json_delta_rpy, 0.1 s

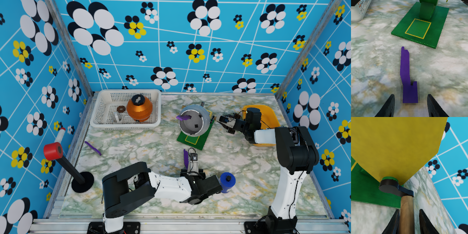R 505 -167 72, 63 68 -36, 71 -32 63, 28. L 234 1 53, 80 0 -59, 0 -100 -1, 47. Camera -126 86 876, 62 -2 -78, -1 -100 2

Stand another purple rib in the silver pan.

{"right": {"grip": 0.30}, "left": {"position": {"x": 2.5, "y": -0.5, "z": -5.7}, "rotation": {"roll": -0.7, "pitch": 0.0, "yaw": -0.2}, "grip": 0.52}}
